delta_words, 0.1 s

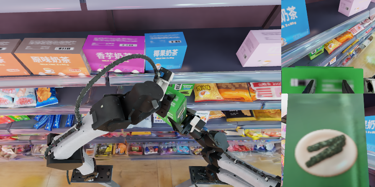R 135 601 316, -72 -43 55, 67 -20 72, 70. L 88 464 317, 64 42 65, 74 -10 -66, 40. Camera 837, -2 82 57, 100 2 0

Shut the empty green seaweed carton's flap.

R right 0 tipaway 0 close 1 L right 20 down 18 away 12 tipnear 1 cw 2
